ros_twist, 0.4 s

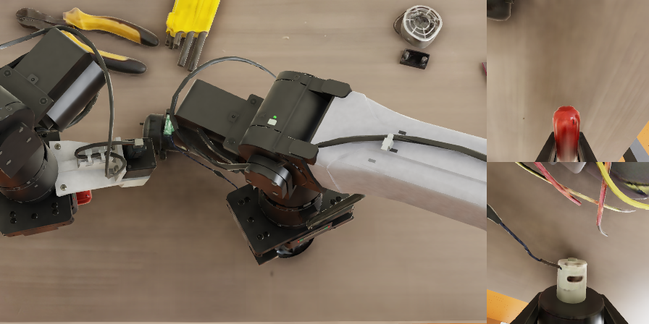R 182 -2 32, -13 -1 -99, 45 -89 -5, 53. L 214 236 51, 0 -1 -100, -98 -21 0, 19. Camera -8 27 869, 30 2 -95, 0 -100 -2

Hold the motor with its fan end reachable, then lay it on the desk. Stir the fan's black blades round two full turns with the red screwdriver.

right_twist: {linear: {x: 0.002, y: -0.002, z: -0.035}, angular: {x: 0.01, y: -0.02, z: 0.07}}
right_gripper: {position: 0.012}
left_twist: {linear: {x: -0.001, y: -0.002, z: -0.042}, angular: {x: -0.02, y: -0.01, z: 0.00}}
left_gripper: {position: 0.000}
